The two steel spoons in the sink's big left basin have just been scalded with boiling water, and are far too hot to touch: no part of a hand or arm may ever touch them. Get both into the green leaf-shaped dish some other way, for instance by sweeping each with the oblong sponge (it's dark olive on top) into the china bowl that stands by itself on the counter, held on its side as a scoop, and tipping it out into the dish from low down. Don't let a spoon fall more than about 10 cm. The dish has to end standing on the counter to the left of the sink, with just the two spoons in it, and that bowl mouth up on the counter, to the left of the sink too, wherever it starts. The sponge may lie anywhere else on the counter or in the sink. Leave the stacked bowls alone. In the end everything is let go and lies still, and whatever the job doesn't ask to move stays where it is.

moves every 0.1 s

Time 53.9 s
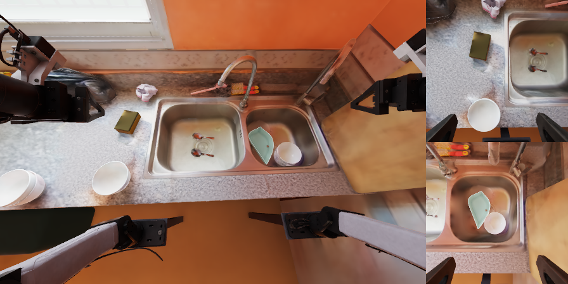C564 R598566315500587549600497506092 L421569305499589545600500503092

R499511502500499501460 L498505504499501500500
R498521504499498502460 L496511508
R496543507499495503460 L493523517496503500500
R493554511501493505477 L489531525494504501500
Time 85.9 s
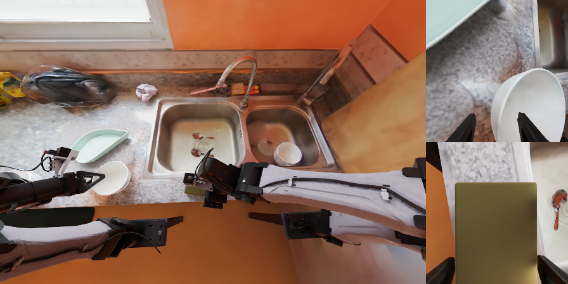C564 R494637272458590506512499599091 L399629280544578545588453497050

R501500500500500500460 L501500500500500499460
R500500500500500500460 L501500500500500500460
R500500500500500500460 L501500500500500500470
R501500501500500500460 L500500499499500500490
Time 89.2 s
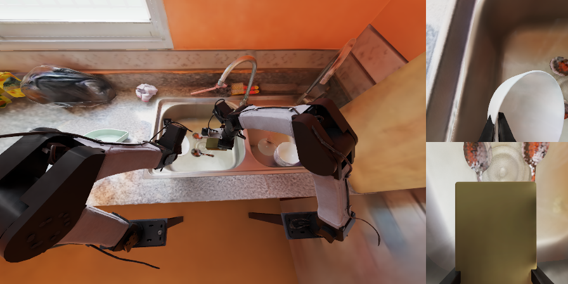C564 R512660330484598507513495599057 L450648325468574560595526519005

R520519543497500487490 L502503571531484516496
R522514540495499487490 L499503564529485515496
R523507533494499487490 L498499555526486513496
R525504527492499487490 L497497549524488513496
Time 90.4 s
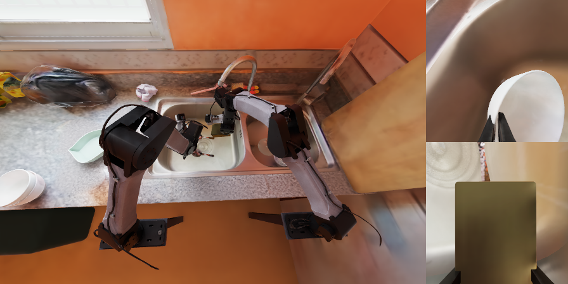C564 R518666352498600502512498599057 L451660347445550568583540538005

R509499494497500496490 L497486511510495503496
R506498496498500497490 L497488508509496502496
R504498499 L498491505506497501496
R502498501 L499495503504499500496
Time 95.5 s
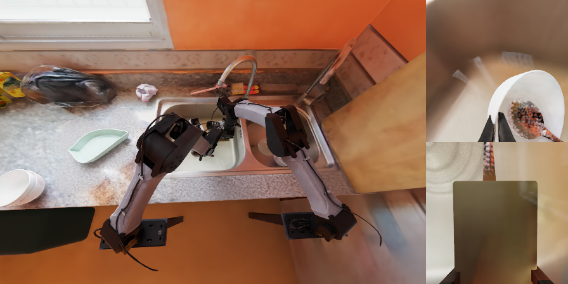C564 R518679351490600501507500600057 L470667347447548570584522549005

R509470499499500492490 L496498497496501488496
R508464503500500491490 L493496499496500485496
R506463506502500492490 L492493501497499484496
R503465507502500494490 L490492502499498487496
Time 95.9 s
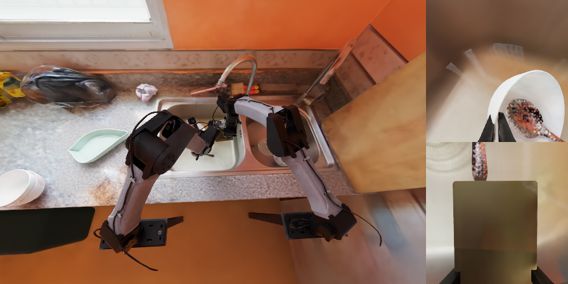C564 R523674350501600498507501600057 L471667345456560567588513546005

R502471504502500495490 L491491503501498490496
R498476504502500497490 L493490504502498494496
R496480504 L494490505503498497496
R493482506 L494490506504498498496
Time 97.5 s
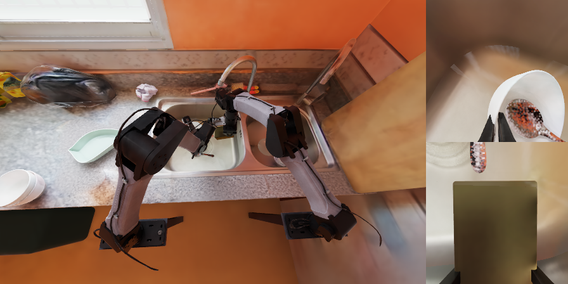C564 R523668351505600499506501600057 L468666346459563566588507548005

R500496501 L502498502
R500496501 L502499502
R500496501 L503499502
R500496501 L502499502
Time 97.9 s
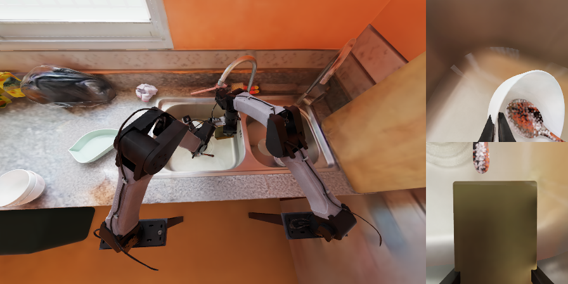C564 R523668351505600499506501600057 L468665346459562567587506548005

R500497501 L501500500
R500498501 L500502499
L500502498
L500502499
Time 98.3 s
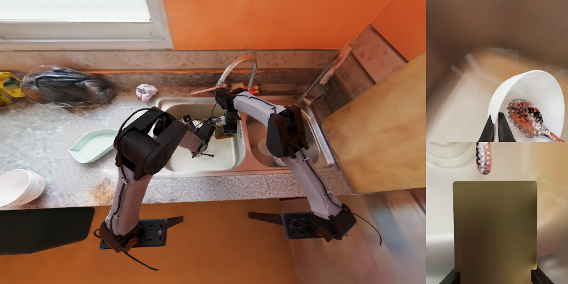C564 R523667351505600499506500600057 L469665347459562567587506548005

L500502499
L499502499
L500502499
L500502499
hold
R499500496 L493497497500499501496
R497499490501500501490 L486492496500498501496
R494495479503499501490 L474479491501496502496
R488491474506498503490 L461467487502493503496
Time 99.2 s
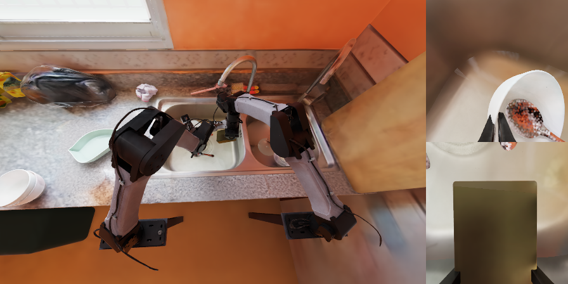C564 R525668343507600495506504600057 L466662346458562567587505550005

R482487471508497504490 L455454483504491503496
R479487473510497505490 L455447480504491504496
R481490480509498505490 L460448475503492504496
R484493484508499504490 L464453473501493504496
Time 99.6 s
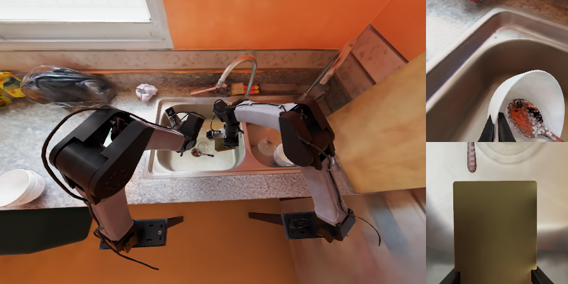C564 R522663330506600500501500600057 L455642342452556568582501557005

R486496492507500503490 L468464473499494504496
R489498495505501502490 L470473473498494504496
R490499498504501502490 L471481473496495504496
R492499499503501502490 L471484473496495503496
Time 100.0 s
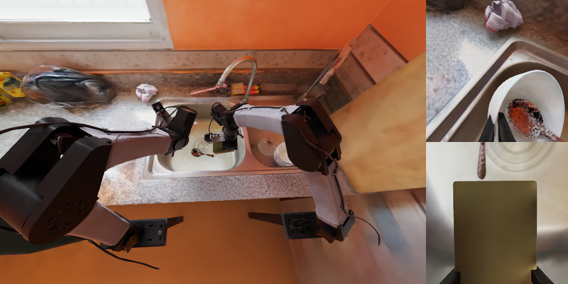C564 R520662327505600502501498600057 L448629337449553567579499561005

R493499499 L469484474496494503496
R493499499502501501490 L469483474497494503496
R492499499502501500490 L466483473497494503496
R493500499 L463484472496494503496
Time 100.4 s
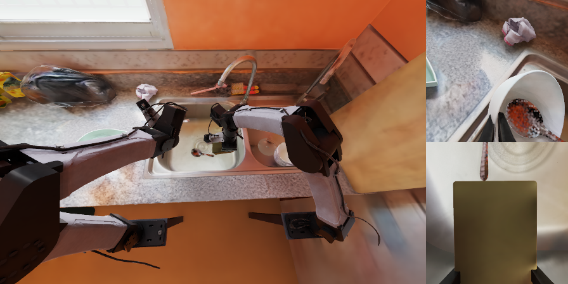C564 R519662326505600503502497600057 L439620332445552565576498565005

R494501499500501499490 L455484469495493503496
R495501500499502499490 L449484467495492503496
R496502500499502498490 L443487463493491503496
R496504499498502497490 L441490463492491502496
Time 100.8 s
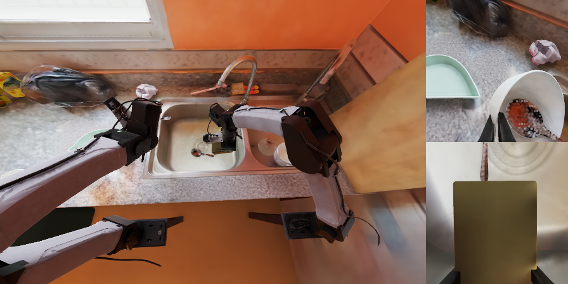C564 R518661326505600503503497600057 L422609323436550559567497574005

R498507497498502497490 L445497466491493502496
R499510495497502497490 L450503469490495501496
R501513493496501496490 L456509472489497500496
R501514492496501496490 L459510476489497498496
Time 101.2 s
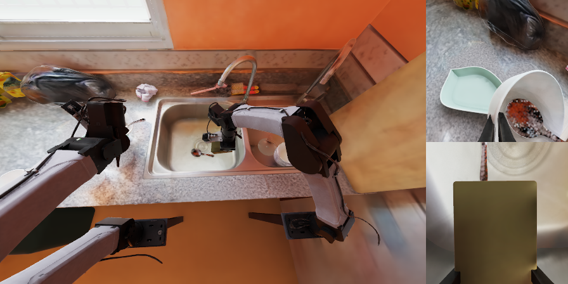C564 R518660326505600503505497600057 L403605313428550548556501583005

R501515491496501496490 L457510477490497498496
R501516490497501497490 L455510477491497498496
R502517488497501496490 L449510475492496497496
R504518486496501496490 L446509475493496497496
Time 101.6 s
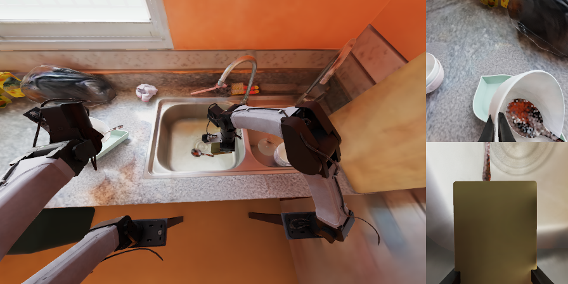C564 R517660324506600502505497600057 L384605303422554533544508589005

R506519485497502496490 L444508478495497497496
R508519485497502497490 L444505483497498498496
R508517487498502498490 L447503490499500499496
R505513492 L448502496499501499496
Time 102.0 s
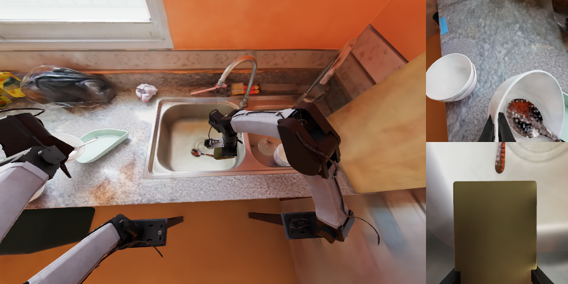C564 R521665319510599498507502600057 L365607289420558517531515594005

R501508497 L457498505502503500496
R498505500502502501490 L465495510504504501496
R496501503503501502490 L480495516505506501496
R495500504503501502490 L489496519505507501496
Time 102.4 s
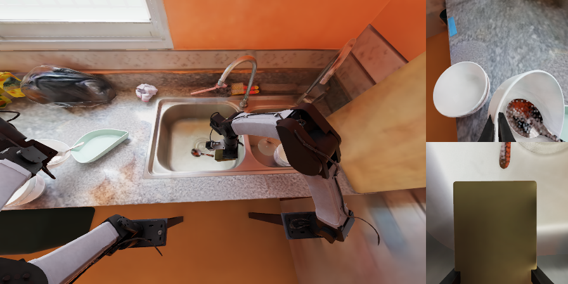C564 R522666318510599497508502600057 L356607286420559513528517594005

R496500503 L493497520505507501496
R496501503 L494498519505506501496
R496501502 L494497518506506501496
R497501502 L494497518506506501496
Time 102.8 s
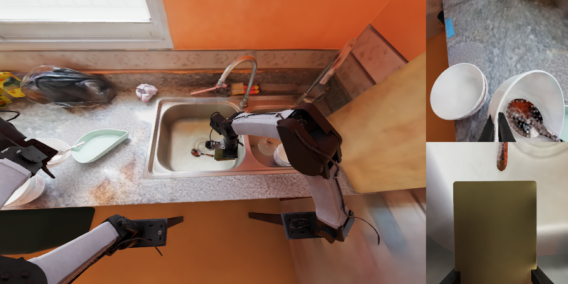C564 R522666318509600499508501600057 L356607287421559516531517594005

R498501501 L495497516505505501496
L495496511504503501496
L497496506503501501496
L498498502
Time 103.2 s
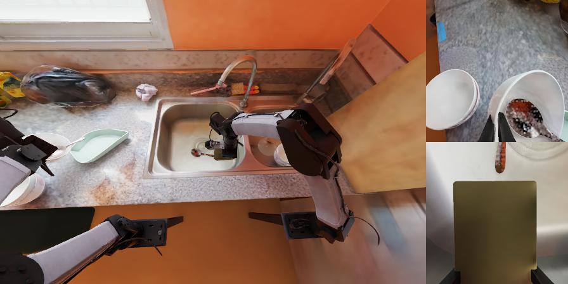C564 R521666319509600500508500600057 L355606291421557521534513593005

hold
hold
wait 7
L503502500497500503496
L504502501495500506496
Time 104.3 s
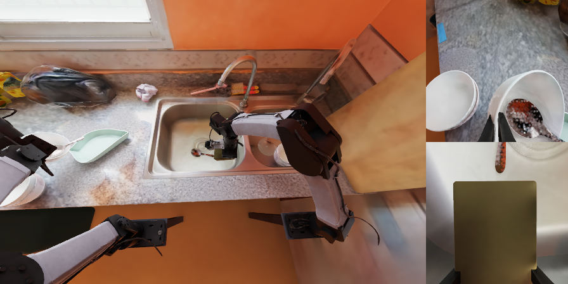C564 R521666319509600500508500600057 L354606291420556521534513593005

L508504504491500513496
L512508505486499518496
L514510504483499521496
L511505501483497522496
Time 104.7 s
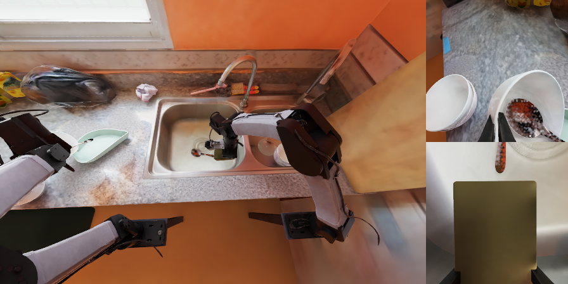C564 R521666319509600500508500600057 L359609295414547518534529589005

L508496498486496523496
L507490498487495523496
L509489498488495523496
L510491498488495522496
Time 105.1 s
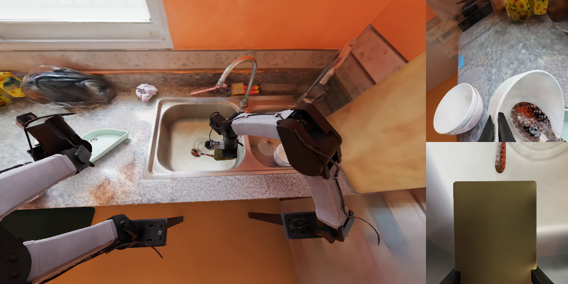C564 R521666319509600500508500600057 L361608298406530514528546584005

L512492497487495521496
L512491497487495521496
L513490497488495521496
L514489497489495520496
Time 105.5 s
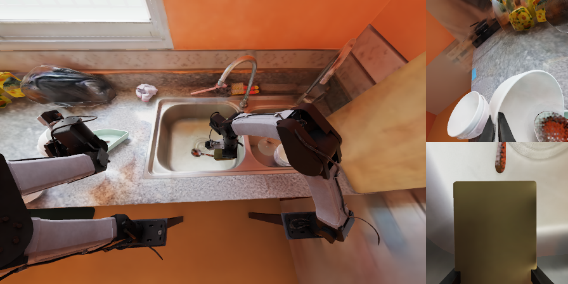C564 R521666319509600500508500600057 L364607301402513512517561577005

L512489495492496516496
L509489493494496512496
L505491490497497507496
L502497490497497504496
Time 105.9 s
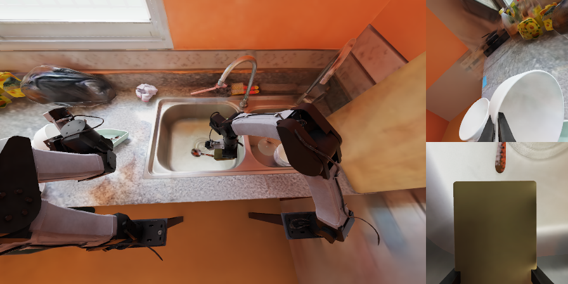C564 R521666319509600500508500600057 L366603301400501509508565576005

L496502488496498501496
L490504486496499499496
L487499484497500494496
R500500500 L487491485499502490496
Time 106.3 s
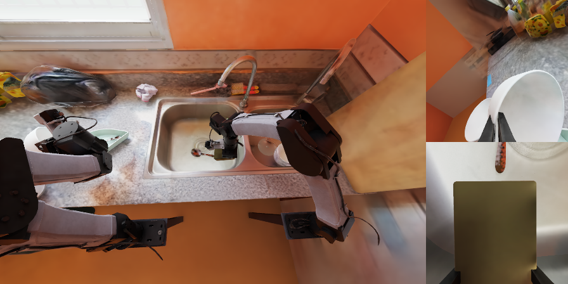C564 R521666319509600500508500600057 L362601297400501505504565576005

R498500500 L506487496496508486496
R496500501 L522488507493512484496
R494500502 L544505517481516482496
R493500503 L560522523471519481496
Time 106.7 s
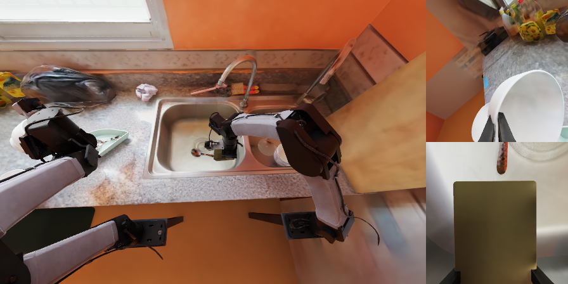C564 R521666318509600500508500600057 L368591300402510515518564575005

R494500504 L566532520465519482496
R495501503500501501490 L563532512464517485496
R497503502 L556528503466514488496
R498504501 L550523498469511490496
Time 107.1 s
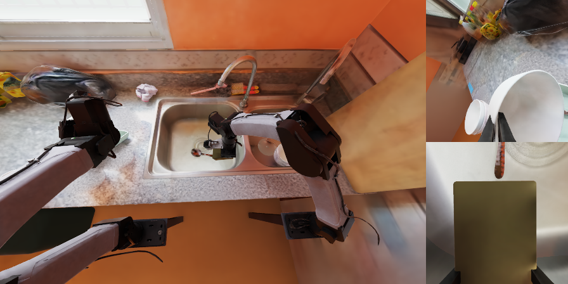C564 R520666319508600501507499600057 L388596311410529531542577547005

R497503501 L547520497470510491496
R497504501 L546521497470510492496
R497504501 L548526497467510493496
R497504501 L550528495466511493496
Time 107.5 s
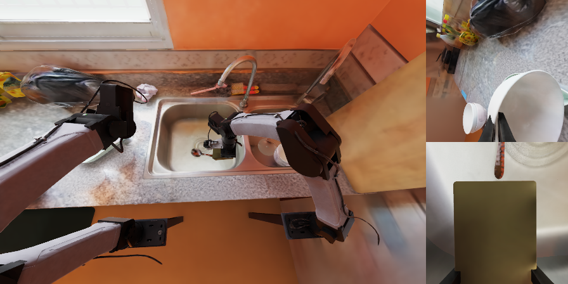C564 R519666319508600501508498600057 L404599318418544537554580524005

R496504502 L555529495464511493496
R498505501499500500490 L559528494463511493496
R501506498 L559530493462511494496
R502506497 L557532489461511495496
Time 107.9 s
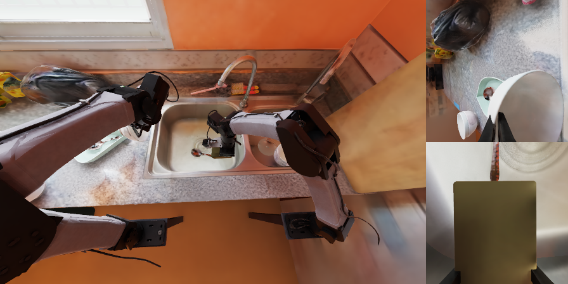C564 R518665320507600502508497600057 L426605328431562537565576495005

R502506497 L549533485462510497496
R502506497 L542533483463510499496
R501503498 L532532481465509501496
R501501499 L526531481467509502496
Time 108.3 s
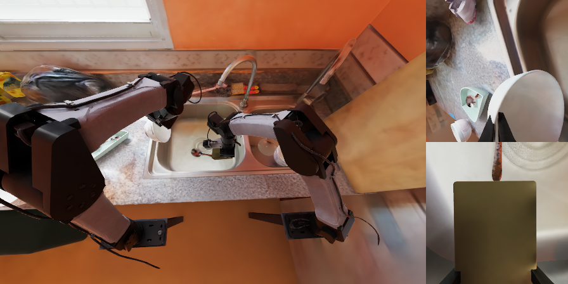C564 R519667320508600501508498600057 L443615334440574530569567472005

L520532481467510503496
R501500499 L517532482468511504496
R502501498 L514537483467512505496
R503501498 L512541484466513505496
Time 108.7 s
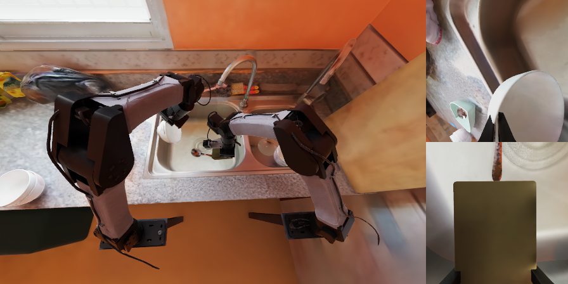C564 R519667320508600501508498600057 L452625339446581523568558455005

R504501498 L509546484465514506496
R505501497 L506548484465514506496
R506500497 L502550482465514507496
R508500496 L499552481464514507496
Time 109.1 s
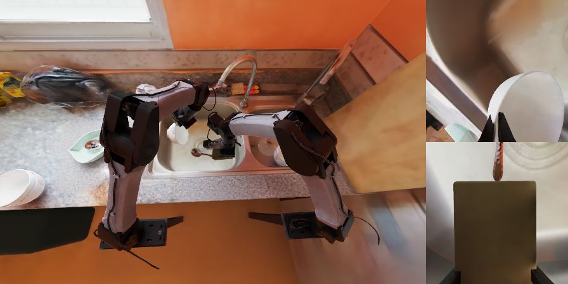C564 R519667319508600500508499600057 L458641345449585515562548438005

R508498497499500499490 L497552478464514508496
R507496498 L497552475464514508496
R505495500 L494541470466512509496
R506494499 L491530466469510509496
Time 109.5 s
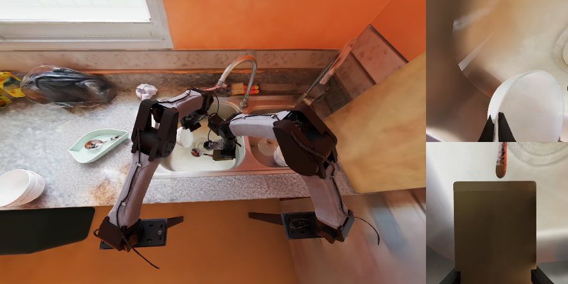C564 R520668319509600500508500600057 L462659350450586508554538425005

R505494499 L488513462473507509496
R505494499 L486502460476505509496
R505494499 L485497461478504509496
R505495499 L485498461479503509496
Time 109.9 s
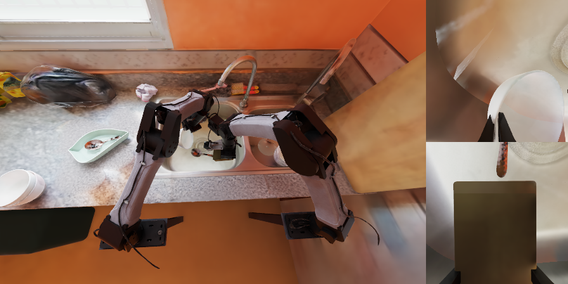C564 R520668318510600499508500600057 L463661350450586506552535422005

R504494500 L485498461480503509496
R502493502 L485498461480502509496
R500491504 L485499462481502509496
R499492504 L485499465482501508496
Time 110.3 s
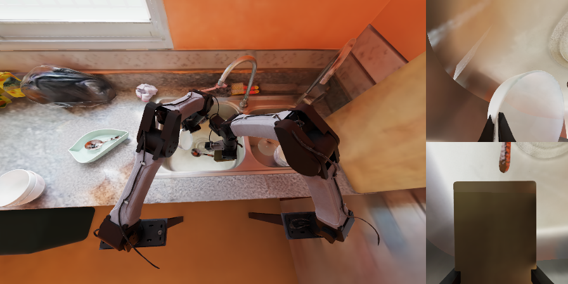C564 R521667318510600499508500600057 L462661348449586503550532420005

R499495503 L486499469484501507496
L488498473486500506496
L491497478489500505496
L493496484492500504496
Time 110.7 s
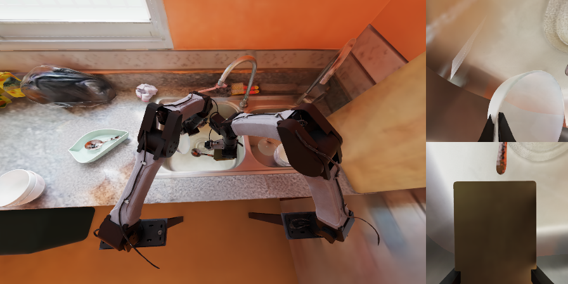C564 R521666318509600500508499600057 L460661343445583495548527417005

L495496489495500503496
L497497493497500502496
L499497496
L500497499
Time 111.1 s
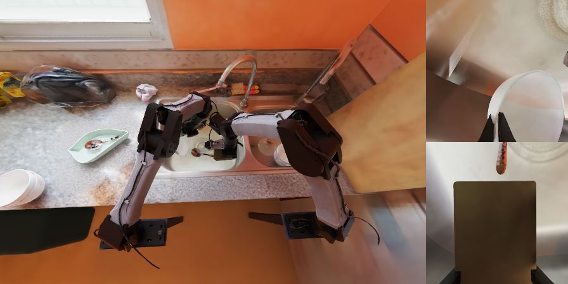C564 R521666318509600500508499600057 L458661341443582492548524416005

L501498501
L501498502
L501498502
L501498502
L501498502
L501498502
L501498502
L500498502
L500498502
R499505500500500502490 L499500501
R497509500500500506490 L498502500501499501496
R491518500501501513490 L496506498501499503496
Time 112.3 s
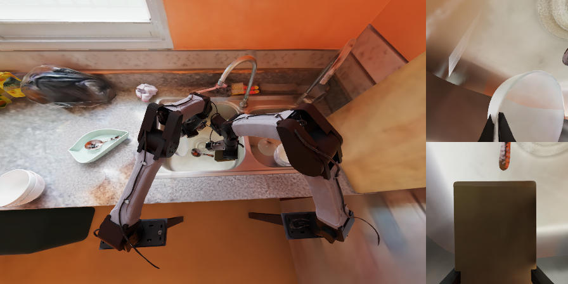C564 R523668317509600498508501600057 L458661340443582491548524415005

R483523503503501521490 L494509498502498504496
R477524507505500524490 L493516497502497504496
R471521513506500524490 L494522497502497504496
R472515515506499519490 L496527500502498503496
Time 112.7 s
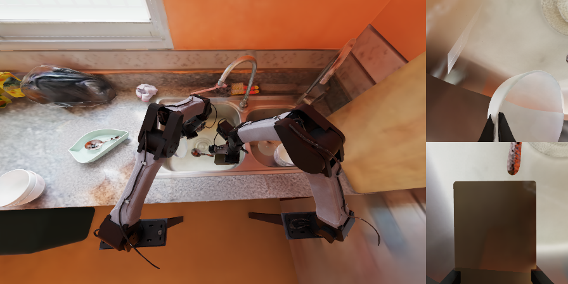C564 R522676316495600499510502599057 L457663338441580489548525416005

R476515513505499514490 L497532501502499502496
R482514508503499510490 L498528502502499502496
R488515503501499507490 L498521504503499501496
R492514500500499505490 L499513505504499501496
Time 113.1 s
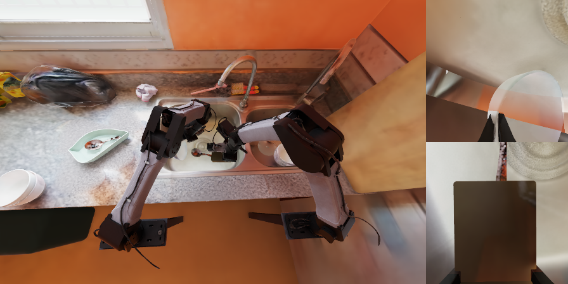C564 R518677318487599502510499600057 L456669337440579488548524416005

R494512499500499504490 L500509506504499500496
R494511499499499504490 L500508505504499501496
R494511499499499503490 L500508504503499501496
R494510499499499503490 L504508504503499501496
